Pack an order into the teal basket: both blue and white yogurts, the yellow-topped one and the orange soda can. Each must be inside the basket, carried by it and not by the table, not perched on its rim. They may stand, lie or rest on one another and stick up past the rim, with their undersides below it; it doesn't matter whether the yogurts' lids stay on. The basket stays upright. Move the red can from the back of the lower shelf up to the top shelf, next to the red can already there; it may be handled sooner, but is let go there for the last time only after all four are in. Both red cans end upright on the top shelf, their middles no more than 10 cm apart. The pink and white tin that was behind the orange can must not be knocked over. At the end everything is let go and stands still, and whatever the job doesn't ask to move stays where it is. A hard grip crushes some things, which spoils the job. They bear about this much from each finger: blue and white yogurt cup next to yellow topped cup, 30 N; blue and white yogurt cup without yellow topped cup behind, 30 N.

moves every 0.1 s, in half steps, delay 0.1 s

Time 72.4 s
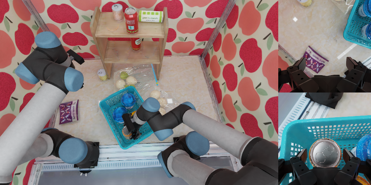C562 R482719300455586477454500589076 L414668354498600498578501438085

R523458511
R527446516
R533424520500500500509
R541406523500500500509
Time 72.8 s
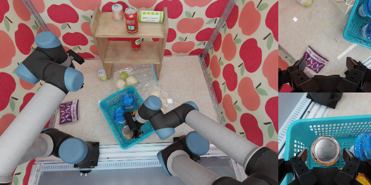C562 R484715302455586477454500589076 L414668354498600498578501438085

R533420518500500500509
R525440514500500500508
R514462507
R508480504
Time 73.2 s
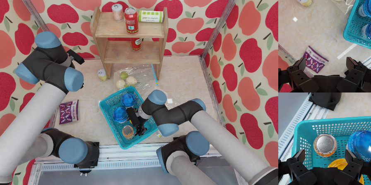C562 R488706304455586477454500589085 L414668354498600498578501438085

R502488504
R502492502
R500494502
hold
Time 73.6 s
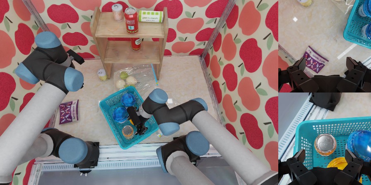C562 R489704304455586477454500589085 L414668354498600498578501438085

hold
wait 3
R500502504
R499502516502506498500
R496500538504512494500
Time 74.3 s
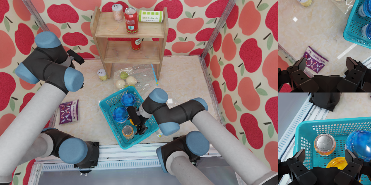C562 R489704304455587477454500589085 L414668354498600498578501438085

R494498564508520493500
R492494592513530491500
R490490620517540489500
R489486646521550489500
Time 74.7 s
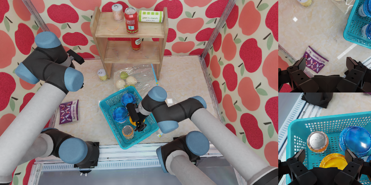C562 R488704311456588483461498592085 L414668354498600498578501438085

R489480672525560490500
R488476694527568492500
R489470712530576496500
R492464724532584502500
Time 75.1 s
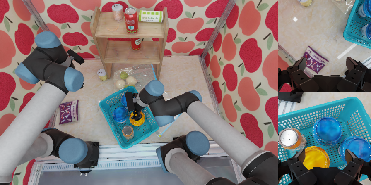C562 R487701333459591505487489598085 L414668354498600498578501438085

R493456734534590508500
R497450740537594516500
R501444741539596522500
R507440737540598531500
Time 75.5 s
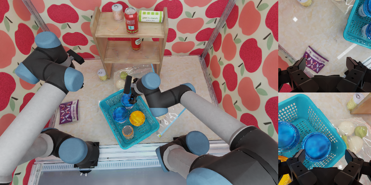C562 R486697358463588529519477595085 L414668354498600498578501438085

R512436729540598539500
R518434718541596545500
R523434702541594551500
R528436684541588555500
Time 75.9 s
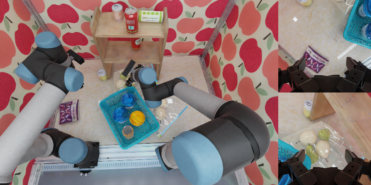C562 R487689386469576557558468575085 L414668354498600498578501438085

R532440666540582559500
R535444644538576561500
R536450625536568560500
R536456604534560558500
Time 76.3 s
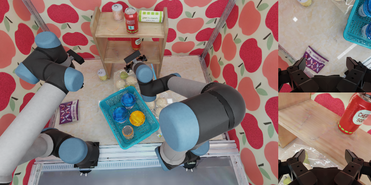C562 R490681408478555580589477540085 L414668354498600498578501438085

R535464586531550552500
R532472568527542546500
R527480552522532537500
R522486535516524527500
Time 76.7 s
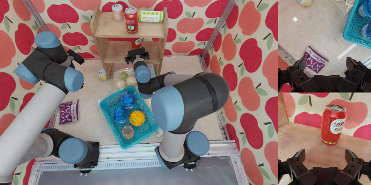C562 R494677417485542589598491520085 L414668354498600498578501438085

R515492523511514517500
R509498513505508510500
R505500508502504504500
R504502504
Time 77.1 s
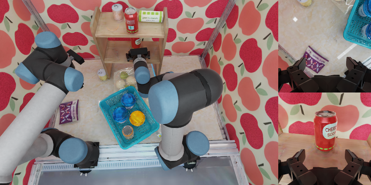C562 R496675421488536593599499513085 L414668354498600498578501438085

R502502502
R502504502
hold
hold
hold
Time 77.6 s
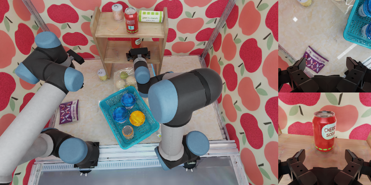C562 R496675421489536593599500512085 L414668354498600498578501438085

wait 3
R497500510
R497502522
R494504534
R494506536
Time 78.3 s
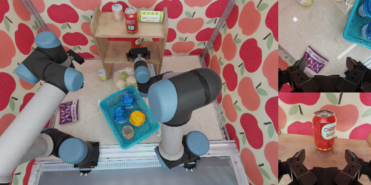C562 R496676422489536593599500512085 L414668354498600498578501438085

R493506542
R493506544
R493506546
R493506542
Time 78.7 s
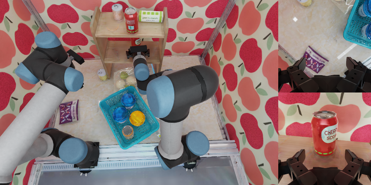C562 R495676427489536593599500512085 L414668354498600498578501438085

R493506544
R493506544
R493504546
R493504542
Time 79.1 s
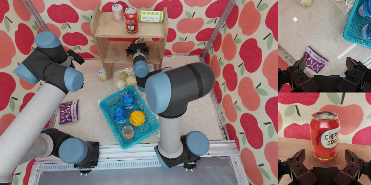C562 R494677432489536593599500512085 L414668354498600498578501438085

R495504540
R496504538
R496504536
R496502534
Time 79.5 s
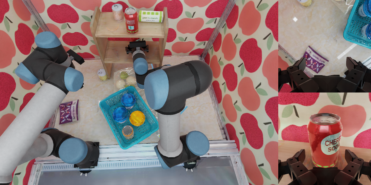C562 R494678438489536593599500512085 L414668354498600498578501438085

R496502528
R496502524
R497502518502500500467
R497500514502500500467
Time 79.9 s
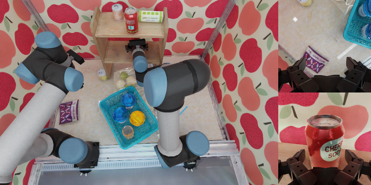C562 R493678441489536593599500512085 L414668354498600498578501438085

R498500508500500500467
R498498504500500502469
R500498502500500502483
R500498502500500502489
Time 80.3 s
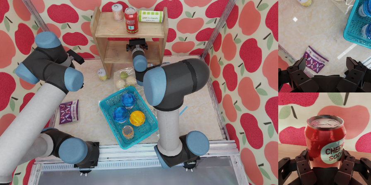C562 R493678442489536593599500512063 L414668354498600498578501438085

R500490498500500500489
R500482496500500500489
R501478484
R502474474
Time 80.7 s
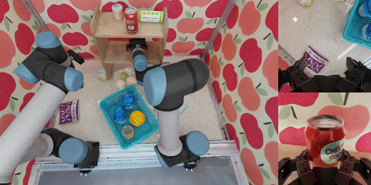C562 R493678442489536593599500512063 L414668354498600498578501438085

R500472464
R501476460
R501476456
R501476454502502500490
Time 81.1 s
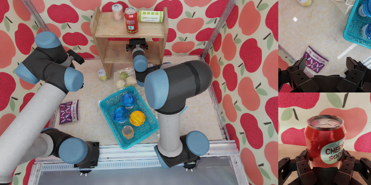C562 R493675439489536593599500512063 L414668354498600498578501438085

R501476452
R501478454
R501478454
R501478454
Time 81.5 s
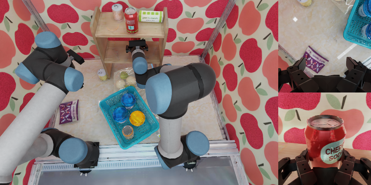C562 R493673434489536593599500511063 L414668354498600498578501438085

R499476452
R499478454
R499478454
R501478452500502500490
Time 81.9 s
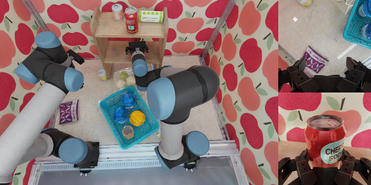C562 R493671429490536593599500511063 L414668354498600498578501438085

R501478452
R501478454
R501478454
R501478452
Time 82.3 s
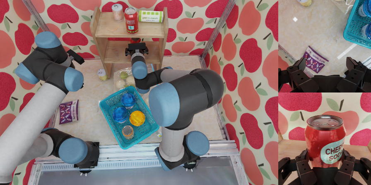C562 R493669423490536593599500510063 L414668354498600498578501438085

R501478450
R501478454
R501478454502502500490
R501478452
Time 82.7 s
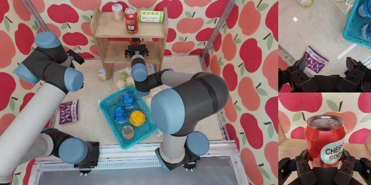C562 R494667419490536593599500510063 L414668354498600498578501438085

R501478452
R501480454
R501478454
R503478452
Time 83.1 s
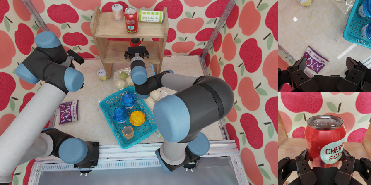C562 R494665413491536593600500510063 L414668354498600498578501438085

R503476452
R503476450500502500490
R503480460
R506468442
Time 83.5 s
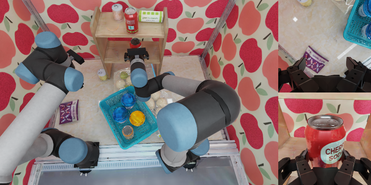C562 R494663408491536593600500509063 L414668354498600498578501438085

R509456426500504500490
R503434414502506500490
R498416408502506500490
R476402428502508500490
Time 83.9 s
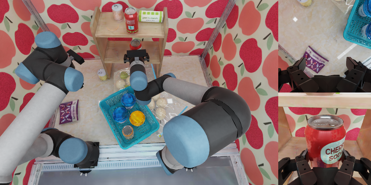C562 R494657400493536593600500507063 L414668354498600498578501438085

R457392451502508500490
R439386478500510500490
R424382497502510500490
R417382509502510500490
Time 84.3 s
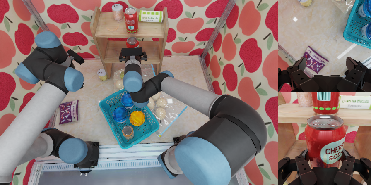C562 R490647395496536593600500504063 L414668354498600498578501438085

R413382515502510500490
R411384518502510500490
R409384520500510502490
R409384520500508502490
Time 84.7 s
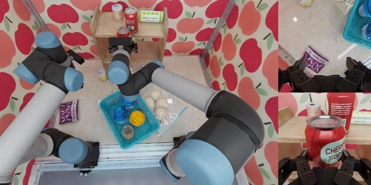C562 R479631397501536593600500499063 L414668354498600498578501438085

R409384520500508500490
R431412516500506500490
R451438509
R472464504
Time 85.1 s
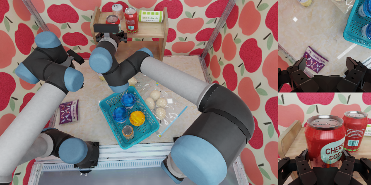C562 R469619400503536593600500496063 L414668354498600498578501438085

R486480501
R494490500
R496494498
R498496498
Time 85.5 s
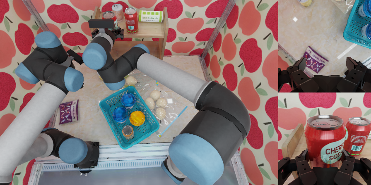C562 R467617400504536593600500496063 L414668354498600498578501438085

hold
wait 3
R503504512
R503506522500502500490
R504508532500504500490
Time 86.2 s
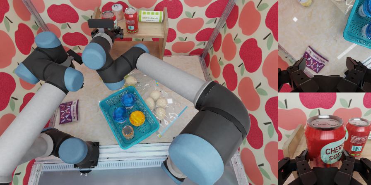C562 R467617400504536593600500496063 L414668354498600498578501438085

R505508540
R505508546500506500490
R505508546
R505508548
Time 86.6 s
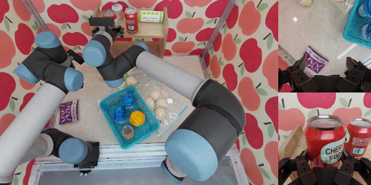C562 R467618404506536593600500494063 L414668354498600498578501438085

R505508548500506500490
R505508548
R505510548
R505512548500504500490
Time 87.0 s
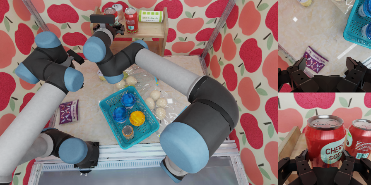C562 R468619410508536593600500492063 L414668354498600498578501438085

R505512548
R505518544
R505522542500502500490
R504522534
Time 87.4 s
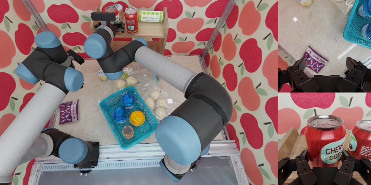C562 R468621415509536593600500491063 L414668354498600498578501438085

R504520528
R503514520502502500514
R503510514502502500509
R501506510500502500509
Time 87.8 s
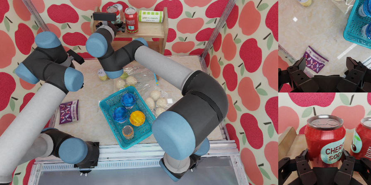C562 R468623418509536593600500490063 L414668354498600498578501438085

R502502506500500500509
R502500504
R502500504
R499488482
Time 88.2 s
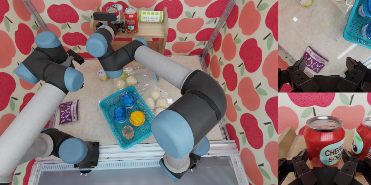C562 R469623419509535593599500490071 L414668354498600498578501438085

R496474462
R494460441
R493450427
R491444415500500500513
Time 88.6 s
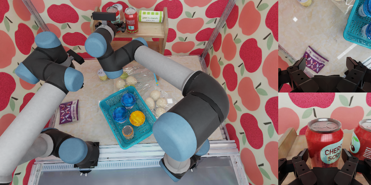C562 R468621416509536593600500490071 L414668354498600498578501438085

R492440409500500500513
R490436405500500500513
R490434403500500500513
R493448423
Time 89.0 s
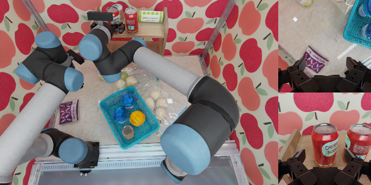C562 R467614406510536593599500490084 L414668354498600498578501438085

R495462446
R498476466
R499486480
R501490488
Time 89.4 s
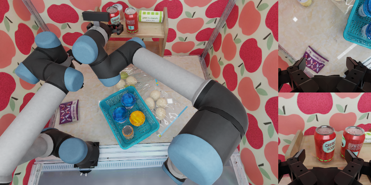C562 R466610399510536593599499490085 L414668354498600498578501438085

R501494492
R500496496
hold
hold
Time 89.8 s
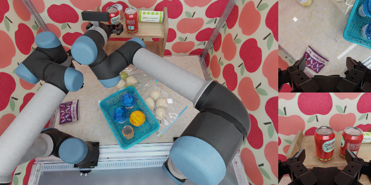C562 R466608398509536593599500490085 L414668354498600498578501438085

hold
R500502504
R500502504
R500502504
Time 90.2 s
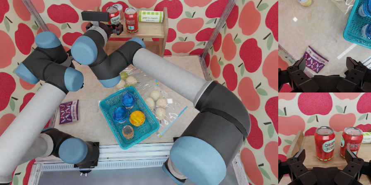C562 R466608398509536593599500490085 L414668354498600498578501438085

hold
hold
hold
hold
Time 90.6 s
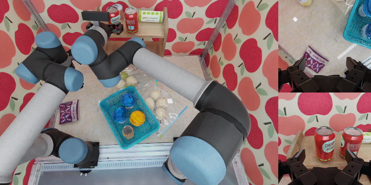C562 R466608398509536593599500490085 L414668354498600498578501438085

hold
hold
hold
hold
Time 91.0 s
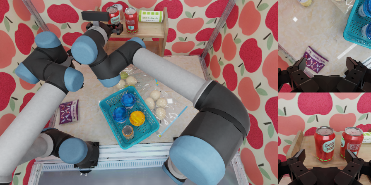C562 R466608398509536593599500490085 L414668354498600498578501438085

done
